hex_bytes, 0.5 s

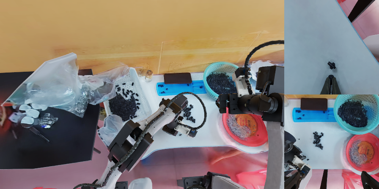R 319 546 248, -1 88 47, 100 -1 5, 93. L 166 830 214, 32 93 -20, -53 0 -85, 5. Camera 844, -1 89 46, 100 1 0

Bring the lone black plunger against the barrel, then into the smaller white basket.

76077A8A992A7DA58F1428CE8215C684788D7BAFBB
